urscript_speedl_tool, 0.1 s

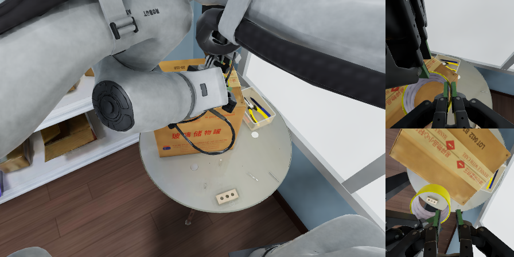R 76 412 460, 0 100 0, 67 0 74, 31. L 84 452 405, 54 58 61, 74 0 -67, 8. Camera 838, 1 84 55, 100 -1 0

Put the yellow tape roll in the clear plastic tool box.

speedl(in_tool([0.006, -0.001, -0.005, 0.00, 0.00, 0.00]), a=5) # right
rq_move(169) # right
speedl(in_tool([0.000, 0.000, 0.000, 0.00, 0.00, 0.00]), a=5) # left
rq_move(254) # left
